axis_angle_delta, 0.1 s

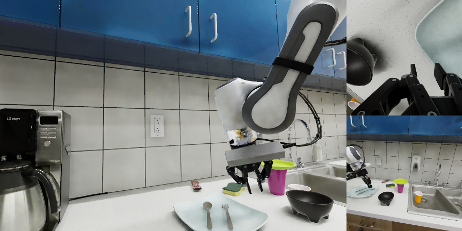R 450 23 229, 12 -36 -93, 52 82 -25, 32. Camera 14 457 417, 93 -35 8, -35 -94 -2

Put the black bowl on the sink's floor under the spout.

position: 0.3 -4.3 0.3; rotation: -0.21 0.97 -0.15 9.9; gripper: 3.2
